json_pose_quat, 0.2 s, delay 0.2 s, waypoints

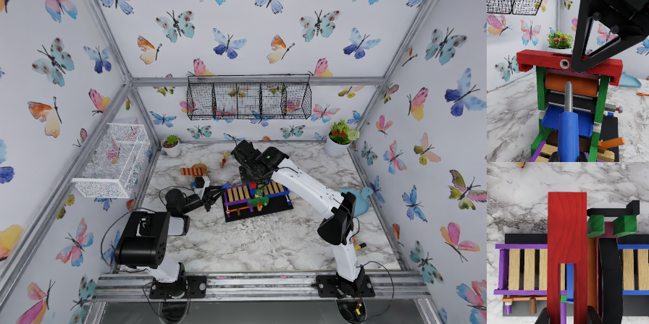R 353 36 218, 49 11 -87, 20 -98 0, 24. L 311 150 181, 45 -89 2, -89 -45 6, 12. Camera -117 68 881, 63 0 -78, -1 -100 0
{"right": {"position": [0.353, 0.036, 0.218], "rotation": [0.029, -0.961, -0.098, -0.257], "gripper": 0.024}, "left": {"position": [0.311, 0.150, 0.181], "rotation": [0.393, 0.606, -0.347, 0.598], "gripper": 0.012}}

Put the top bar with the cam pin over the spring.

{"right": {"position": [0.354, 0.030, 0.219], "rotation": [0.030, -0.961, -0.095, -0.258], "gripper": 0.000}, "left": {"position": [0.311, 0.149, 0.182], "rotation": [0.390, 0.606, -0.348, 0.599], "gripper": 0.000}}
